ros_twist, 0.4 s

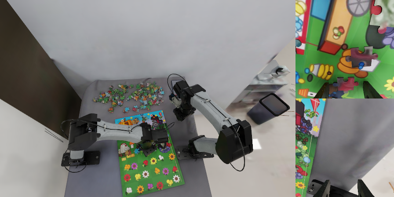R 172 -250 99, 0 0 -100, 50 -86 0, 42. L 34 -46 17, 0 0 -100, -86 -52 0, 51. Camera -163 -49 876, 51 -2 -86, -5 -100 -1

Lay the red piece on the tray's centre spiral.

right_twist: {linear: {x: 0.002, y: 0.001, z: 0.003}, angular: {x: 0.00, y: -0.01, z: 0.00}}
right_gripper: {position: 0.043}
left_twist: {linear: {x: 0.028, y: 0.047, z: 0.120}, angular: {x: -0.05, y: -0.01, z: -0.01}}
left_gripper: {position: 0.052}
